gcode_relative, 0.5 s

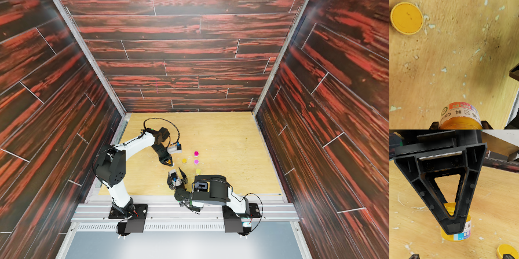R 198 65 87, 93 37 -6, 38 -92 12, 62. L 250 94 88, -27 -38 -88, -85 -33 40, 31. Camera -112 -56 884, 62 0 -79, 0 -100 0

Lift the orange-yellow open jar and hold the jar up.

T2 G91 G1 X-34.9 Y-14.6 Z4.4 A0.0 B0.4 C-0.4 S18.0
